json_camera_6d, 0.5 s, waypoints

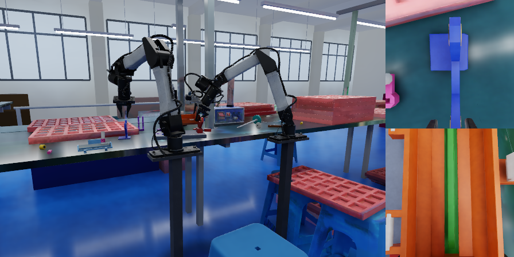R 18 -65 1352, -53 80 29, -15 -42 89, 68. L -346 -70 1228, -11 89 44, 97 0 23, 21. Camera 288, 0 -98 -18
{"right": {"position": [0.018, -0.065, 1.352], "rotation": [-0.832, -0.431, -0.348, -0.153, -0.424, 0.893], "gripper": 0.068}, "left": {"position": [-0.346, -0.070, 1.228], "rotation": [-0.208, -0.456, 0.865, 0.972, 0.000, 0.234], "gripper": 0.021}}

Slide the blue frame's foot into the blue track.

{"right": {"position": [0.018, -0.065, 1.352], "rotation": [-0.832, -0.432, -0.348, -0.153, -0.424, 0.893], "gripper": 0.028}, "left": {"position": [-0.344, -0.052, 1.230], "rotation": [-0.228, -0.416, 0.880, 0.971, -0.036, 0.235], "gripper": 0.022}}
